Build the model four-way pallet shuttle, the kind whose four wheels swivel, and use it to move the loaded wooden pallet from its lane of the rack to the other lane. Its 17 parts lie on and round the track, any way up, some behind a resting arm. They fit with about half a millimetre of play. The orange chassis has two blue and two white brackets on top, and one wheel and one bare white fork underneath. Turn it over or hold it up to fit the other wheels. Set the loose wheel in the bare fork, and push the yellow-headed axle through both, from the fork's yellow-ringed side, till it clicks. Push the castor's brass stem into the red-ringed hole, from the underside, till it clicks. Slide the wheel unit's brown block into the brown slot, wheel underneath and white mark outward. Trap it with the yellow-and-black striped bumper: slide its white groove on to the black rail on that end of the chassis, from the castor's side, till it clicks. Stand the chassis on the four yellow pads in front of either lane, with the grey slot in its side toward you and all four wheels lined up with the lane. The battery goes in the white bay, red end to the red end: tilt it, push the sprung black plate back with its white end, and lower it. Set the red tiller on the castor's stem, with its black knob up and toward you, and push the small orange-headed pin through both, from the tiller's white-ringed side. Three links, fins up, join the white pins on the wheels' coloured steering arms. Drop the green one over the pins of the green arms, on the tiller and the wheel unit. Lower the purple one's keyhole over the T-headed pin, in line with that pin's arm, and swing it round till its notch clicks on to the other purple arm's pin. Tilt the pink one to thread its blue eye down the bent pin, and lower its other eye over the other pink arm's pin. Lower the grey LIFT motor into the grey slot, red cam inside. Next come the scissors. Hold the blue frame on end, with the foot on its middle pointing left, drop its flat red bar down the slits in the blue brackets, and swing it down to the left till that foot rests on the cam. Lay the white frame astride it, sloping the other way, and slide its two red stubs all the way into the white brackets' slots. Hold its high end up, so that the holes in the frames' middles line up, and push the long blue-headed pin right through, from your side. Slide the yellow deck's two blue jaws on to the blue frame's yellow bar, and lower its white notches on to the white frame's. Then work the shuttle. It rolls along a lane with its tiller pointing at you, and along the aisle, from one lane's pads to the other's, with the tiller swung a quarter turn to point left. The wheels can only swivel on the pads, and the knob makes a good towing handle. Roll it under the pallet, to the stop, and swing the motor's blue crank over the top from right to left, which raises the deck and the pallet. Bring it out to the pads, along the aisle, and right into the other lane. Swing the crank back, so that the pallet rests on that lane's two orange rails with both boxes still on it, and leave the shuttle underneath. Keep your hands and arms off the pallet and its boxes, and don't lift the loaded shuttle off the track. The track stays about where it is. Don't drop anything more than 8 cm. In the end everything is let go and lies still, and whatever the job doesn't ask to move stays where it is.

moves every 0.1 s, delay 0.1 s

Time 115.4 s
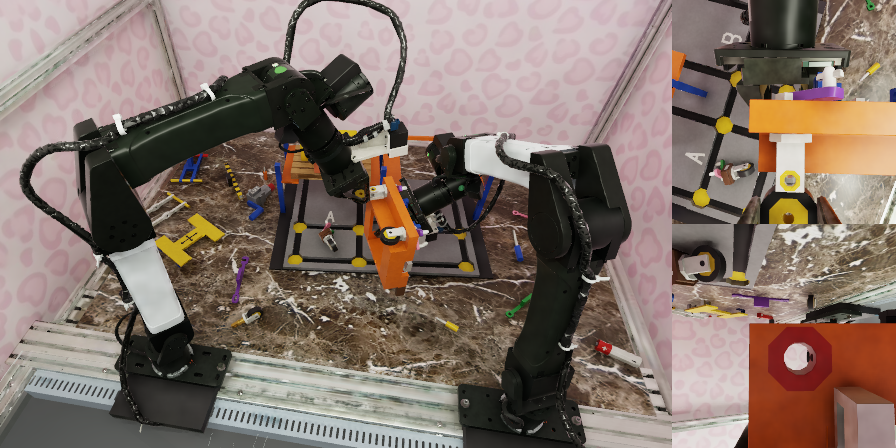C547 R519648383414549483521503402031 L514622381546588512522502402031

L501498499
L501498499
L501498499
L501498499
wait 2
L501498500
L501497500
L501497500
L501498500
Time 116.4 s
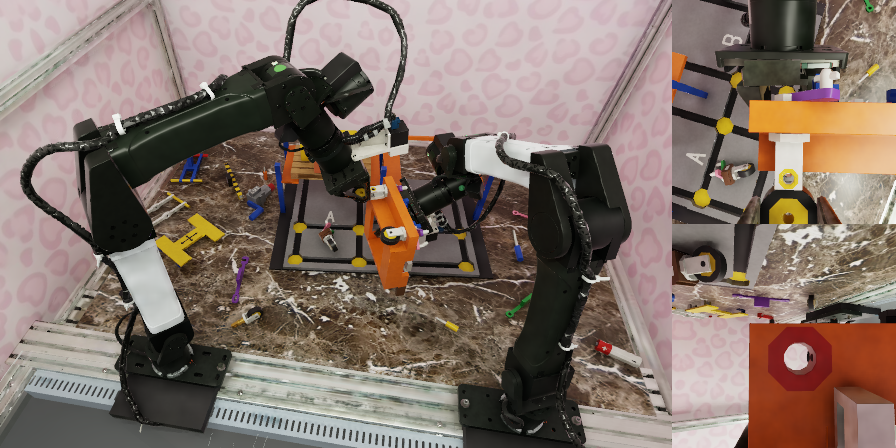C547 R519648383414549483521503402031 L514621381547588512522502402031

L501499500
L500498501
L500497501
L499497501
